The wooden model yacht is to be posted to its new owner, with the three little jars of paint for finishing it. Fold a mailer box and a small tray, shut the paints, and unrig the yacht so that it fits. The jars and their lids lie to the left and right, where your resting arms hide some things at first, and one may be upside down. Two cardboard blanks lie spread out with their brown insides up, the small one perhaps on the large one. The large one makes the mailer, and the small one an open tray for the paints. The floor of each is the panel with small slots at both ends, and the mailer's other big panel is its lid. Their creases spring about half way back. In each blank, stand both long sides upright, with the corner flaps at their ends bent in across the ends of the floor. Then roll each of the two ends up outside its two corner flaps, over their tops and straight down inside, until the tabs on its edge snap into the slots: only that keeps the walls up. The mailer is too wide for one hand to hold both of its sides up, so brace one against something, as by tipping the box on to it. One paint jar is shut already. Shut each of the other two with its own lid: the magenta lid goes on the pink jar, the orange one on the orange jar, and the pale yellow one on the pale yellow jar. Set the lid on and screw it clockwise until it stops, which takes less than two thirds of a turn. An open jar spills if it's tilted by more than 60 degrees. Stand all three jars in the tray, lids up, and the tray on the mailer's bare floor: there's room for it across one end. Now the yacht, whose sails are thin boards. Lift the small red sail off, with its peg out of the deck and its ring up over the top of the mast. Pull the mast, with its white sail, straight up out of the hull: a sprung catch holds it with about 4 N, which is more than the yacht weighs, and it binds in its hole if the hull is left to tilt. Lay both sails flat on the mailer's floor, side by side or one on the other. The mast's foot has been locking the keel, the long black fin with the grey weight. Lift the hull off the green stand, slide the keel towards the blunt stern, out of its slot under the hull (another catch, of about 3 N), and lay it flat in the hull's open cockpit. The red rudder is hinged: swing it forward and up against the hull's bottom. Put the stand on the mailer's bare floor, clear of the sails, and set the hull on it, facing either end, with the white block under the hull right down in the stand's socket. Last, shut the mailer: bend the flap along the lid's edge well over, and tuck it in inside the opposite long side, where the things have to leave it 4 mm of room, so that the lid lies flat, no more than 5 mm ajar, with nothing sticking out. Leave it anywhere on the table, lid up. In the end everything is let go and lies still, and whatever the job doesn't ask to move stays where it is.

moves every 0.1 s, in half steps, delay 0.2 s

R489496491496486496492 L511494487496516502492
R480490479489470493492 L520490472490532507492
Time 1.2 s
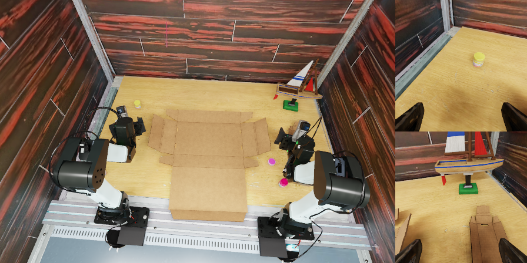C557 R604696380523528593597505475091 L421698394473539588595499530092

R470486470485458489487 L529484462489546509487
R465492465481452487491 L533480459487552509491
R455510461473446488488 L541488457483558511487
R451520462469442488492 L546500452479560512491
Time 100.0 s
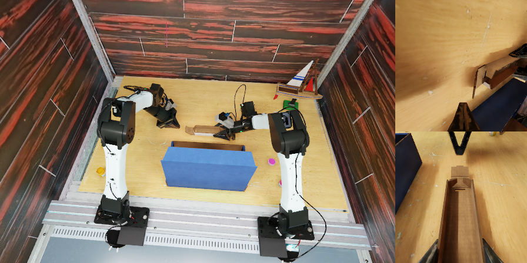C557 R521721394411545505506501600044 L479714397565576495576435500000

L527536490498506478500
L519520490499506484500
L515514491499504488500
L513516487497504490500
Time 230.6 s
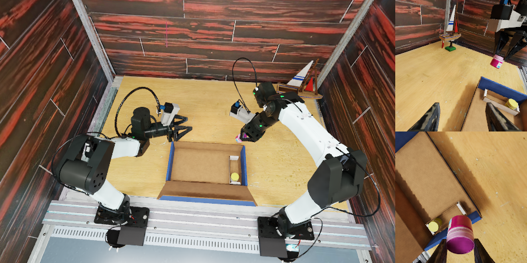C557 R545679359468594509560513579032 L491676375593514533535480409054

R506566473485524463490 L442552500469480518500
R504574468483524461490 L436552499467478519500
R505576465483526457490 L432556497463478521500
R508564469485522463490 L442550498469480518500
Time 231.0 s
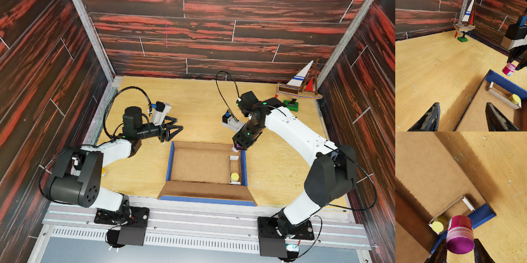C557 R542687354482598504567509574032 L482678376588525541547472416054

R512546475488562473490 L436544497467478519500
R521522488492604481490 L430540499465476521500
R524510494497638484490 L414538505464472523500
R520510494495656486490 L410538503462470523500
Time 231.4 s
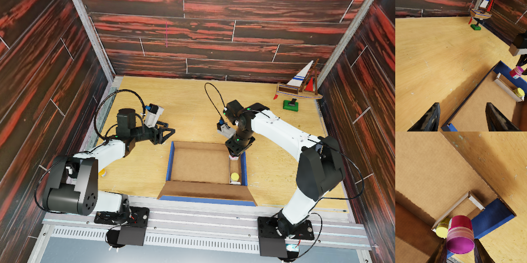C557 R539695351493600498579506561032 L472685375580539546559463428054

R517510493497618488490 L409542497458472523500
R517508493497576488490 L409546493456472523500
R517508493499540488490 L409544491456472523500
R519508492499522488490 L409548489454472524500
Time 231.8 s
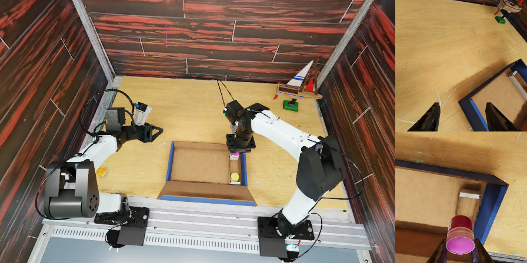C557 R539695351494600499600506505032 L458688377567554551574459446054

R517508493499512488490 L409554487452472524500
R517510493499508488490 L409554487452470524500
R517508493499504488490 L407552487452470524500
R515506493499502492490 L407550487454470524500
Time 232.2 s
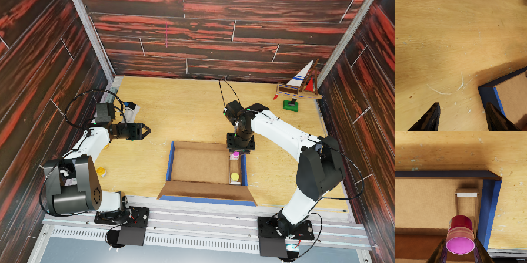C557 R539695351495600499600505493032 L443692377552570549586460468054

R510502495 L405548487454470522500
R506502496 L407548485452470522500
L406546483452470522500
L406544483452468522500
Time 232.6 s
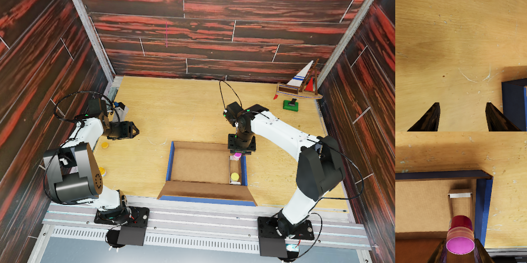C557 R541697350499600499600501490032 L429697377535584541593465490054

L406544479451466520500
L404544479451466520500
L434536479461476513500
L440534479463478513500
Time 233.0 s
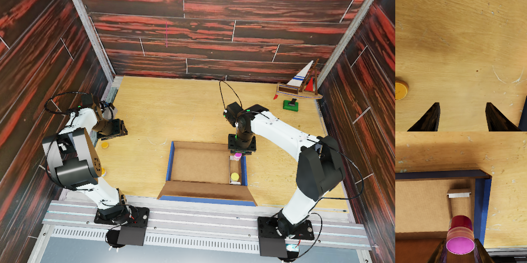C557 R542697350499600499600501490032 L415701377520594529596476511054

L446530478465478511500
L442530480467478511500
L456526481473482508500
L466526479474484506500
